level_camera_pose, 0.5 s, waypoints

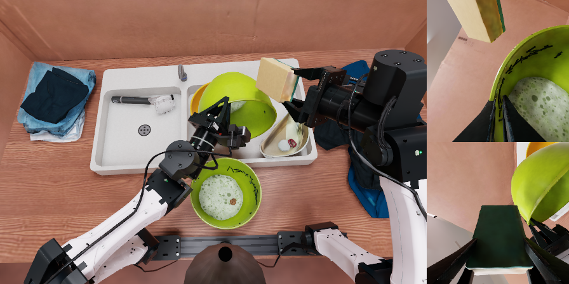R 133 431 297, -65 38 66, -16 78 -60, 55. L 11 522 311, 49 -12 86, 37 92 -8, 7. Camera 887, -3 93 38, 100 4 0
R533608324435538566484578440055 L503630328549488586537592492007

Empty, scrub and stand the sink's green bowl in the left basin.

R541608326437539567487580441014 L493631331542495591546588484000
